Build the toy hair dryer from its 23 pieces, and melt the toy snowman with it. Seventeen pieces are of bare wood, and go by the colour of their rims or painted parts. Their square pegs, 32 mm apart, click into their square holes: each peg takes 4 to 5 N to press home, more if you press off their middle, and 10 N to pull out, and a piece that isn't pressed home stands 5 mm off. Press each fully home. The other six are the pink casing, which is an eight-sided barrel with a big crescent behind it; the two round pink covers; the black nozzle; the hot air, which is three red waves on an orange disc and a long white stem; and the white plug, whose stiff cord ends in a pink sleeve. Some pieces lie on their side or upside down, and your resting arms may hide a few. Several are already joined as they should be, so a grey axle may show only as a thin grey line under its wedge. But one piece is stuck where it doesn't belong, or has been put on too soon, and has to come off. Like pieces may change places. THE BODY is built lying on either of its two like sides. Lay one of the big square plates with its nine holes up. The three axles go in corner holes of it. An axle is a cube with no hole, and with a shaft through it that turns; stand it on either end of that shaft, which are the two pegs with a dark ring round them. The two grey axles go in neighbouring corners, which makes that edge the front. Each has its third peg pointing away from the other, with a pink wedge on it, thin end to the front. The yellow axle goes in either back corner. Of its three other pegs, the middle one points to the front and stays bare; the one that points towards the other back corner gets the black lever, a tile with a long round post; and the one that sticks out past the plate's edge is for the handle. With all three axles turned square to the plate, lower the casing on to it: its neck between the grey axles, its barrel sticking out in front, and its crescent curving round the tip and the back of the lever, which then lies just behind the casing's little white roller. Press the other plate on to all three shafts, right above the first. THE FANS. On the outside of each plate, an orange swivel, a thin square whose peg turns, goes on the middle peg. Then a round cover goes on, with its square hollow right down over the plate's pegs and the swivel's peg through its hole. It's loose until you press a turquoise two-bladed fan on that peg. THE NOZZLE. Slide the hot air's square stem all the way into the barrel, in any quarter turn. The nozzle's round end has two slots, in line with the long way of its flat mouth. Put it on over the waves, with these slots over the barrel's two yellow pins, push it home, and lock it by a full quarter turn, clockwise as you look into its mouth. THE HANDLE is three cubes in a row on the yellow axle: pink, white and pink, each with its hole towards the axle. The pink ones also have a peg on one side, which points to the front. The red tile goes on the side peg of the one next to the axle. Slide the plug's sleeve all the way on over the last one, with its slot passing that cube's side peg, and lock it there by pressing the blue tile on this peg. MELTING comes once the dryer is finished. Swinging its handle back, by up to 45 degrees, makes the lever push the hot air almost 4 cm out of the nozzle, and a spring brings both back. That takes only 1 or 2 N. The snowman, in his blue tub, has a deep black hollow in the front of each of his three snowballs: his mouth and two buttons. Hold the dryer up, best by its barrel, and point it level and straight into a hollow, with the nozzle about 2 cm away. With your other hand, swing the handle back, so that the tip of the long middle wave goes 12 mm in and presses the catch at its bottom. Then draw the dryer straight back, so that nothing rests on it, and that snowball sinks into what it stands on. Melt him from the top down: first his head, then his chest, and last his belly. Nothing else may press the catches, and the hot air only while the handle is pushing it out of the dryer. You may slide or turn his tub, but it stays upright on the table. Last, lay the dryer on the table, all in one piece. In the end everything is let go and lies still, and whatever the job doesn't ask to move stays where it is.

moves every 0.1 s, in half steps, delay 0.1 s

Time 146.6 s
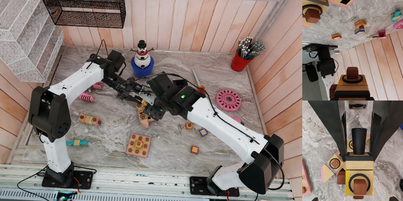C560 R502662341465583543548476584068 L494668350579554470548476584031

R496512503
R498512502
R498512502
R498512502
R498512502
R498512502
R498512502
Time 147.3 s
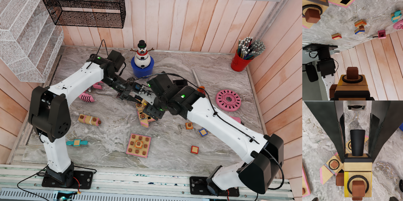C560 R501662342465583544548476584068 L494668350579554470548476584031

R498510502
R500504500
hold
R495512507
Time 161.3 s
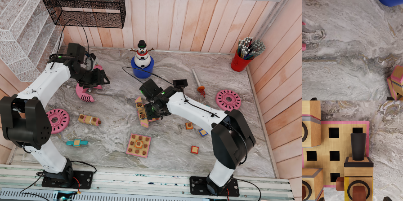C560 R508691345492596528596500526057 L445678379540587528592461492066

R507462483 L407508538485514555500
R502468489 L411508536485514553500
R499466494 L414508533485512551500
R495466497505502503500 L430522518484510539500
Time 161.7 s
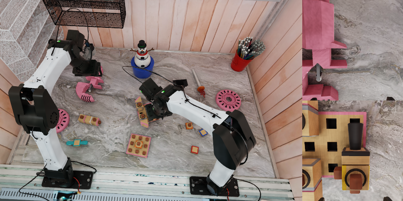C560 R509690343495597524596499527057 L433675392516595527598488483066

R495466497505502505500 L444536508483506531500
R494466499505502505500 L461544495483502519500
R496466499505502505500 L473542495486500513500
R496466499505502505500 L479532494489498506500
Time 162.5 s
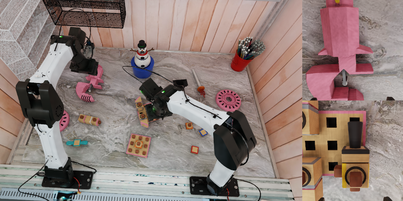C560 R509688343494597525597499526057 L428679394506597524598499478066

R496480501 L486524492490496502500
R498492500 L486524492490496502500
L486524490488496502500
L486526490488496502500
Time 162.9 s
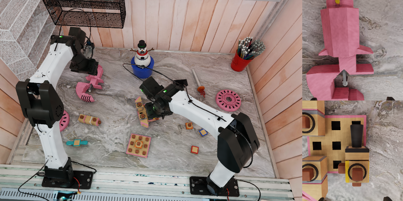C560 R509686343492596527597500526057 L428679394506597524598499478066

L486526490488496502500
L486524490488496502500
L486524490488496502500
L486526490488496502500
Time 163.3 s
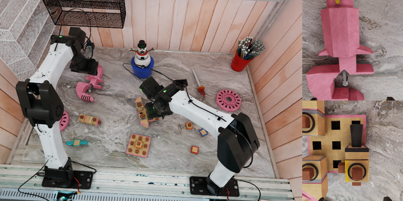C560 R509685343492596527597500526057 L428679394506597524598500478066

R500504500 L486524490488496502500
R500504500 L486524490488494502500
R500504500 L486524490488494502500
R500504500 L486524490488494502500
R500504500 L485546496488494500500
R500504500 L486570502487494498500
R500504500 L487586506487496498500
L490588510489496498500
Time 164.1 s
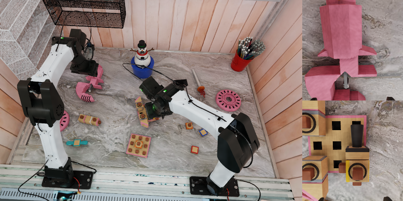C560 R508685343492596527597500526057 L427685394505598521598499479066

L495578515495496497500
L497570517
R500504500 L498566514
L499566516
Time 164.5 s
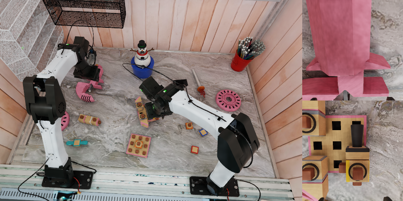C560 R508685343492596527597500526057 L427694396505598519598499479066

L500550510
R500504500 L499534506
L498520500
L497514496
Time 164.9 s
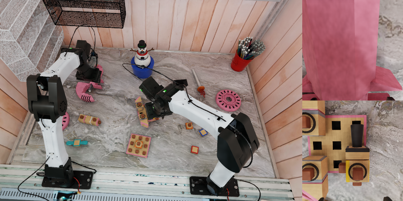C560 R508685343493596527597500526057 L427700398505598520598499479066

L497516494493498497500
L497516492493498497500
L499516492493498497500
L499516492493498497500
L499516492493498497500
L497516492493496497500
L497516492493496497500
L499514492493498497500
L499514492493498497500
L497514492493498497500
L497514492493498497500
L497512492493498497500
L499512492493498497500
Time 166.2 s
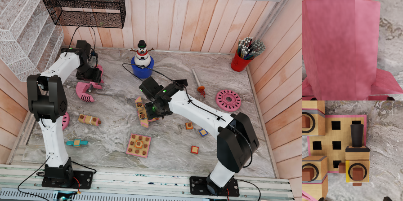C560 R508686343493596527597500526057 L427700398505598521598499479066

L499510492493498497500
L499512492493498497500
L499510492493498497500
L499510492493498497500
L499510492493498497500
L499510492493498497500
L499510492493498497500
L497508494
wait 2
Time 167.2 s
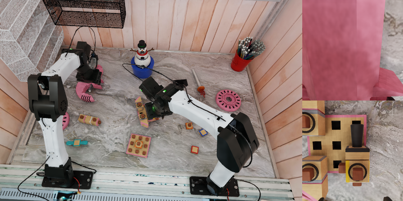C560 R508686343493596527597500526057 L427703397506598517598498480066

L501494504
L501494504
L501494504
hold
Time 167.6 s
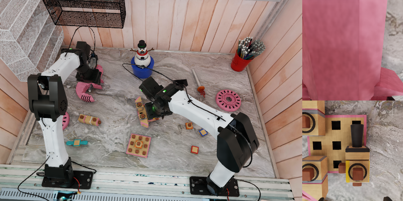C560 R508686343493596527597500526057 L427702397506598517598498480066

hold
L500498502502498500460
L500498502502498500460
L500498502502498500472
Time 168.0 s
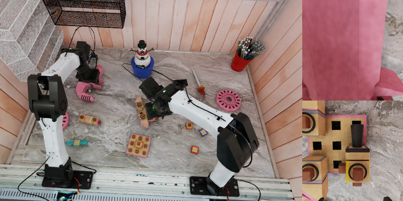C560 R508686343493596527597500526057 L427702397506598517598497480039

L500498502502500500488
L500498502502500502488
L500498502502500502488
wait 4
R502498500499502506529 L500488502
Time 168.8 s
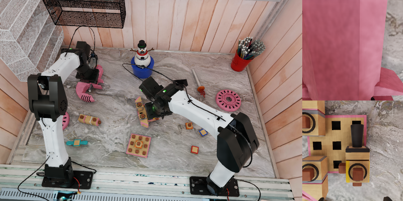C560 R508686343493596527597500526057 L427702397506598517598497480031

R502494500498504513529 L500476500
R506488497495512529515 L500444500
R507476493494518546500 L500412500
R509460494495526564500 L504394499502500498490
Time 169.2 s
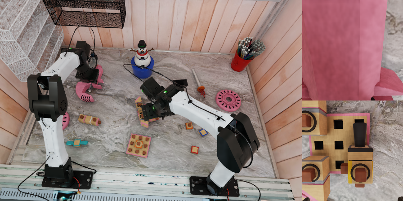C560 R509687342489596525597506523085 L427700397506598517598497481031

R502446498497530576500 L508394490499500496490
R491442497498530582500 L522422466492498487490
R487444498496528584500 L537444447486496478490
R484444499497528586500 L552458436485496470490
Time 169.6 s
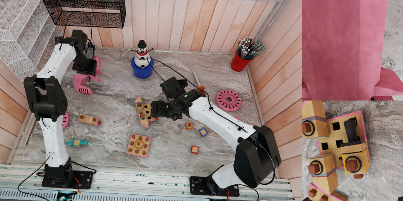C560 R513683341464590526593535506085 L428688398508598519598495482031

R484440501497528588500 L562452435488496464490
R484434503499526587500 L568446435491496461490
R485428505501526587500 L571446439493496459490
R485422507501526587500 L573448441491496457490
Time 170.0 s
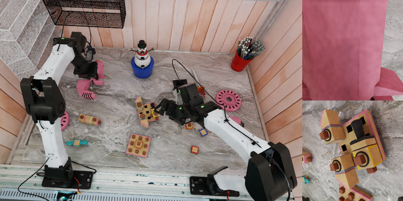C560 R515680340437570533570570485085 L434685389524596511597478487031

R487420506503526589500 L575452440491496457490
R491418508503526589500 L575452442491496457490
R495414507505526588500 L577452440492496457490
R497408509508524584500 L578448446494496454490
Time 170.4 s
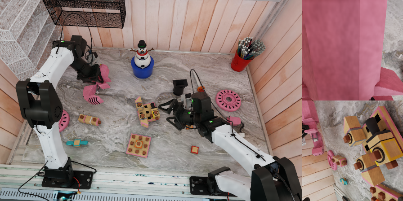C560 R516678339424549542540587472085 L442683382538592506592462492031

R500404510510524581500 L576446448494496454490
R495408515514520567500 L577444450494496454490
R489414518515514554500 L577446450494496454490
R482428523516508536500 L576446448494496452490
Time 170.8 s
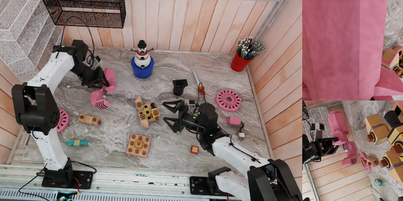C560 R516673340418524553505594465085 L451679374553584502584447498031

R477448520516504524500 L576444448494496452490
R484460511515502514500 L575442451496494452490
R493462507514502510500 L575442453496494452490
R499462506514502508500 L575440453495496450490
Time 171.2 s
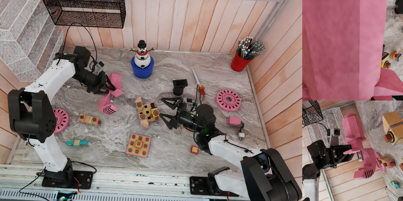C560 R513670342418515555495594466085 L461676365569572500572431507031

R499466504513500506500 L575440454495496450490
R498468502513500506500 L573440455495496450490
R498470502513500504500 L573438453495496450490
R498470500513500504500 L573436455495496448490
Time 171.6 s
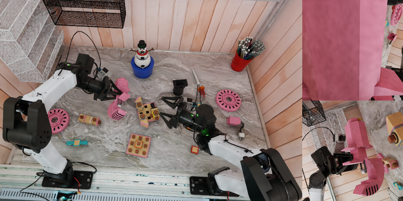C560 R513669343418514556494594467085 L469674358579561500560421513031

R498472500513498504500 L572434457497496448490
R498472500511498504500 L570432459497498448490
R498472500511498504500 L568430462497498448490
R498472500511498504500 L568426462499498447490
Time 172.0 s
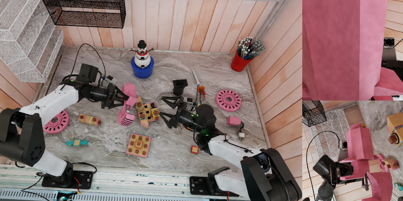C560 R513669343419514556493594467085 L479672349590543501542412523031

R498472500511498504500 L568426462501498447490
R498472500513498504500 L567422462501498449490
R498474500511498504500 L563416465503498449490
R498478500509498503500 L550416473508500454490
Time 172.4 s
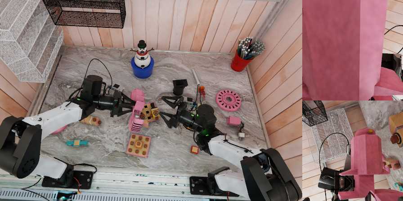C560 R513668343419512557493595469085 L489670342597526502524408532031

R500482498509498503500 L538420483512498461490
R500482498506498501500 L522428496515498471490
R500482498506498501500 L512444500515498481490
R500484498506498501500 L506458501514498487490
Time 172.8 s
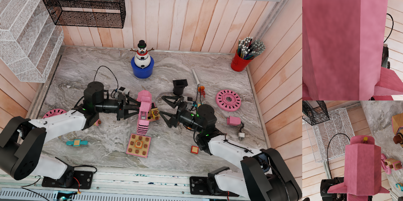C560 R513667343419512557493595470085 L493664339599514502513406533031

R500486500506498501500 L504470499513500492490
R500486500 L502474498513500492490
R500486500506498501500 L502474498513500492490
R500486500 L503476495513500494490
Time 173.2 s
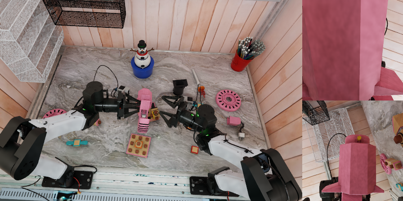C560 R513667343419512557492595470085 L493663340599512503511406533031

R500486500 L504478497511500494490
R500486500 L502478498511500494490
R498486500 L502478498511500494490
R498486500 L501478496513502494490
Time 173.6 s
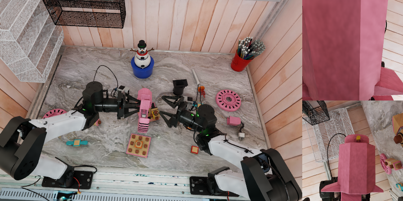C560 R513667343418512557493595470085 L493663340599512503510406533031

R498486498 L501478496513502494490
R500488500 L501478496513502494490
R500488500 L503478495513502494490
R500488500 L503478493513502494490
R498488498 L503478495511502494490
R498488500 L501478496511502494490
R498488500 L501478496511502494490
R500488500 L503478495511502494490
R500490500 L503480493511502494490
R500490500 L503478493513502494490
R500490500 L501478496513502494490
R500490500 L501478496513502494490
R500490500 L503478495513502494490
R498490498 L503478493513502494490
R498490498 L503480495511502496490
R500490500 L501480496511502496490
R502490502 L501480496511502496490
R488496510502500502500 L502490498506502497490
R472500517500498502500 L500500500500500500490
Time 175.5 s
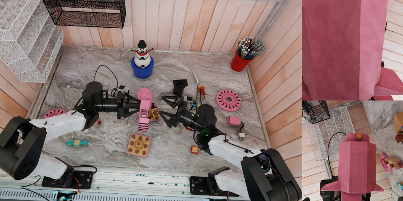C560 R513667343418511556492595470085 L493662340599512503510406532031

R464506527499498504500
R460510527497500505500
R462508529497502505500 L502496498
R463504531497502507500 L502494500
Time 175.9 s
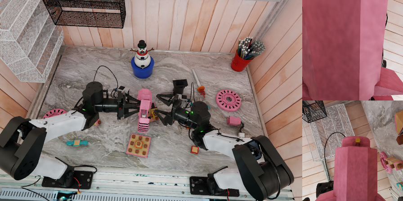C560 R507669346416512554493594468085 L493663340599512503510407534031

R478498524499502506500 L502494500
R490498514 L502494500
R499496504 L502494500
R499496504 L502494500
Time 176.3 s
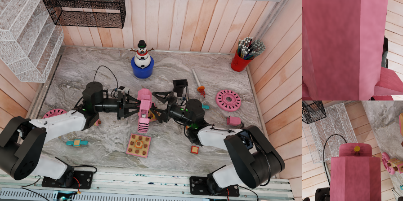C560 R503670349416511553491594467085 L493663340599512503510407534031

L502494500
L502494500
L502494500
L500494500
L500494500
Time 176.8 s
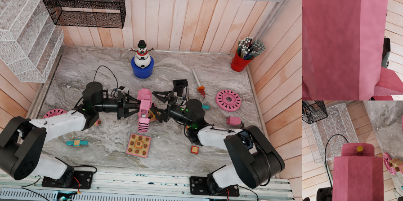C560 R503669349416510554490594467085 L493663340599512503510406534031

L500496500
L500496500
hold
hold
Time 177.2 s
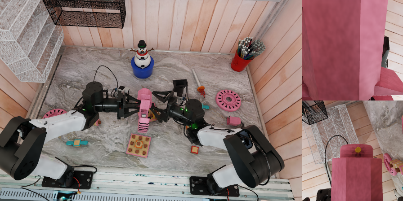C560 R503669349417510554490594467085 L493663340599512504510406533031

hold
R491502506
R480504512
R472506517
R471506519
R473504521
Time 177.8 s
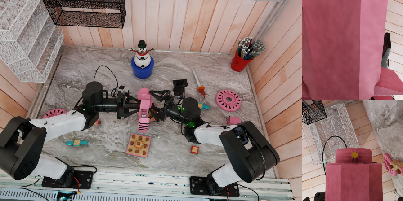C560 R499670351416510553490594467085 L493662340599512504510406533031

R473502521498502500500
R484500513
R495500507
R502506502
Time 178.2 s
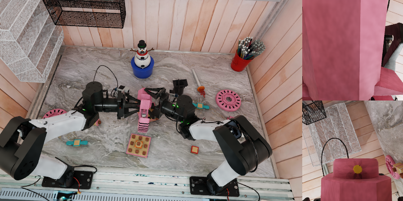C560 R495670354416510553490594467085 L493662340599512504510406533031

R502508502
R502508500
R502508500
R502508500
R502508500
R502508500
R502508500
R502508500
R502506500
R502506500
R502506500
R502506500
R502506500
R502506500
R502504500
R502504500
R502504500
R502504500
